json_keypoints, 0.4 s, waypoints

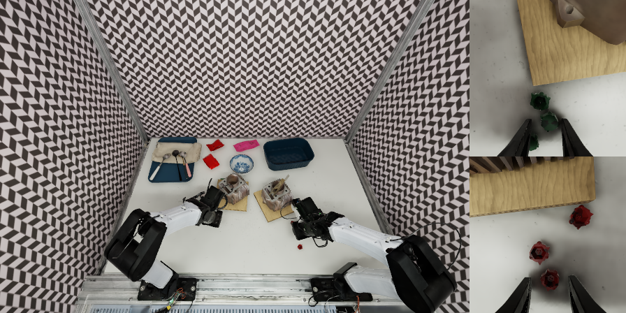R 213 -198 17, 30 9 -95, 28 -96 0, 37. L 261 166 14, 31 -6 -95, -25 -97 -2, 36. Camera -115 61 899, 63 1 -78, 0 -100 -1
{"right": {"points": [177.1, -209.3, 130.5, 205.4, -171.1, 16.7, 221.1, -225.9, 16.5]}, "left": {"points": [224.4, 173.2, 128.4, 254.4, 138.6, 14.0, 268.5, 192.8, 15.0]}}

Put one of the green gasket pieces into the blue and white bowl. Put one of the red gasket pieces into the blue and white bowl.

{"right": {"points": [176.8, -210.1, 117.7, 204.8, -175.4, 3.2, 219.0, -226.5, 3.4]}, "left": {"points": [226.3, 173.4, 114.8, 254.8, 139.4, 0.3, 268.5, 189.8, 0.7]}}
